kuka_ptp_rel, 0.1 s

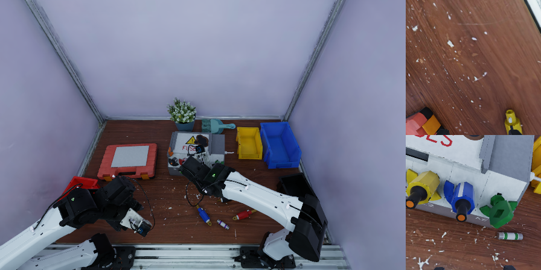R joints 57 85 73 -53 37 34, 265 -85 198, 69 -6 -73, 15 -96 22, 43. L joints -49 50 54 -75 1 74, 109 176 170, 22 -27 -94, -80 50 -33, 43. Camera -117 -69 877, 64 1 -77, 0 -100 -1

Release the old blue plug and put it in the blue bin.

R: PTP_REL {A1 0.14, A2 0.36, A3 0.27, A4 0.24, A5 -0.08, A6 4.02}
R: GRIP(44.2)
L: GRIP(43.8)
